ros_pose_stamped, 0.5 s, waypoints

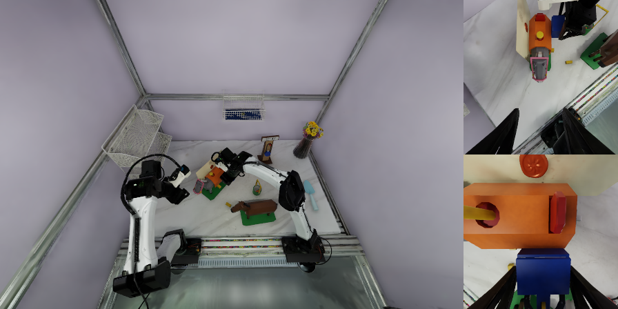R 334 67 121, 21 24 -95, 78 -62 2, 70. L 190 278 251, 40 -32 -86, -63 -78 0, 64. Camera -125 63 892, 63 -2 -77, -1 -100 1
right_pose: {position: {x: 0.3343, y: 0.0669, z: 0.1209}, orientation: {x: -0.888, y: -0.431, z: -0.148, w: 0.063}}
right_gripper: {position: 0.0697}
left_pose: {position: {x: 0.1903, y: 0.2785, z: 0.2515}, orientation: {x: 0.910, y: -0.320, z: 0.248, w: 0.087}}
left_gripper: {position: 0.0641}

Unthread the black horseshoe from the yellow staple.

right_pose: {position: {x: 0.3285, y: 0.0416, z: 0.1978}, orientation: {x: -0.882, y: -0.418, z: -0.195, w: 0.099}}
right_gripper: {position: 0.0300}
left_pose: {position: {x: 0.1901, y: 0.2783, z: 0.2514}, orientation: {x: 0.910, y: -0.320, z: 0.247, w: 0.087}}
left_gripper: {position: 0.0643}
